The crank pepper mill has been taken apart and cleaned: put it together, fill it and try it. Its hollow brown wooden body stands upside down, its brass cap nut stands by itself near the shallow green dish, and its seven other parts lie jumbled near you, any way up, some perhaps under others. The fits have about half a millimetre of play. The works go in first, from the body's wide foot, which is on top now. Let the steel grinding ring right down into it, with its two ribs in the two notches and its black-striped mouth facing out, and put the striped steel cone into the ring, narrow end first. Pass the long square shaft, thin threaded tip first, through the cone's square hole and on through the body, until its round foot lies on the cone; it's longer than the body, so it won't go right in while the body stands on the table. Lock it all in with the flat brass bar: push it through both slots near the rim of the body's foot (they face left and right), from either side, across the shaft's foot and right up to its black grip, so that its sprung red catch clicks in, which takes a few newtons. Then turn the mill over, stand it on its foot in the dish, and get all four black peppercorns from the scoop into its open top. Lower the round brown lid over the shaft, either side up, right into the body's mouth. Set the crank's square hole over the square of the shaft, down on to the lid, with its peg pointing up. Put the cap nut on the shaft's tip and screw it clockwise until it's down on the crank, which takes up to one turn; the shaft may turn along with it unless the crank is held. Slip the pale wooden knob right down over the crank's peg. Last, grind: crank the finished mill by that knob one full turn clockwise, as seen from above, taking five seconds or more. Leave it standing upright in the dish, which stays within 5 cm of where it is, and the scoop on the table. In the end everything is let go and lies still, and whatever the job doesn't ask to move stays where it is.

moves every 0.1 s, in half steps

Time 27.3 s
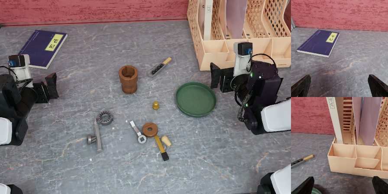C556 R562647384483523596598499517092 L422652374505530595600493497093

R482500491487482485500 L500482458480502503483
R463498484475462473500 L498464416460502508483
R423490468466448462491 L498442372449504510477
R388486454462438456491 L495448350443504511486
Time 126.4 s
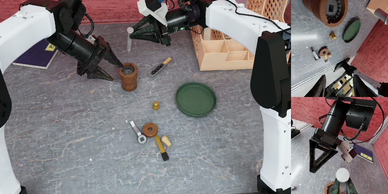C556 R488620385404526487482482597010 L480634366573568493567432531046

R481606511441514479491 L465504552601534473508
R496580498467508486491 L469508555604536471513
R498554496482504493491 L471506555606538469509
R496536500490502496491 L475502555608538469512
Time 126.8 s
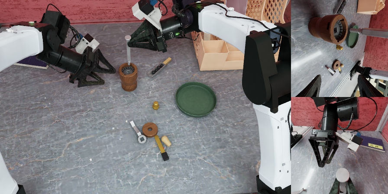C556 R487627386405529486486500599010 L472644369580560506561421493062

R496534498494502496491 L477500555612538469508
R496534498494500496491 L483504553612538469513
R496534498494500496491 L485510551610540469509
R496528498 L490518550606540471507
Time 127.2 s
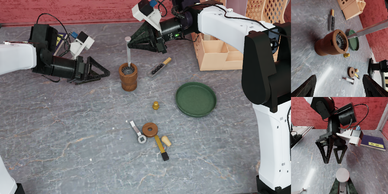C556 R487629386405529486486502599010 L468650374588545516546427450076

R498522498 L492524544604538471500
R498514498 L498518534606538471500
R500504500 L505510528606538471500
L513498525608538471500
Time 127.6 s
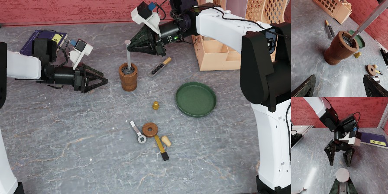C556 R487632386406530486486504599010 L466660378595528516528450418078

L517492521606538471500
L533484514597534473500
L548478510589532474500
L538468506569524481500
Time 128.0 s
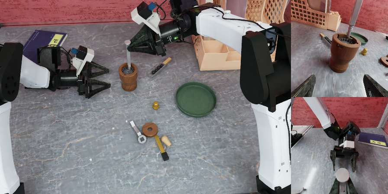C556 R487632386406530486486504599010 L469665380599512511513483402078

L528466497547518486500
L510466496528510491500
L504474498518508493500
L500484496510506494500
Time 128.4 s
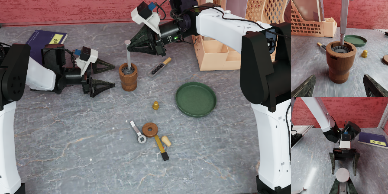C556 R487632386406530486486504599010 L472662381599508507508497400078

L500486494506506496500
L500490496504504498500
L500494498
L500496500
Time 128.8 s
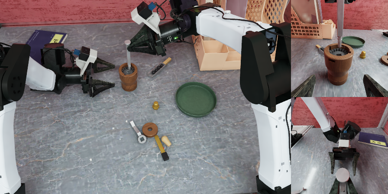C556 R487632386406530486486504599010 L473662380600506505505498400078

hold
hold
L500496502
L500496502
